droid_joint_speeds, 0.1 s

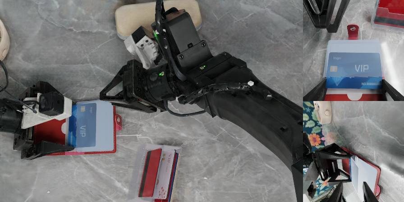R joints 29 132 96 -18 -45 46, 422 57 60, 2 82 -57, -3 -57 -82, 33. L joints -3 126 79 -39 54 87, 385 147 20, -2 -81 -59, -100 3 -1, 85. Camera 156 1 752, 34 -2 -94, -6 -100 0

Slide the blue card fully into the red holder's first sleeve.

[0.01, 0.00, 0.01, 0.01, 0.01, 0.01, 0.67, 0.02, 0.03, -0.03, 0.04, 0.21, 0.03, 0.16]
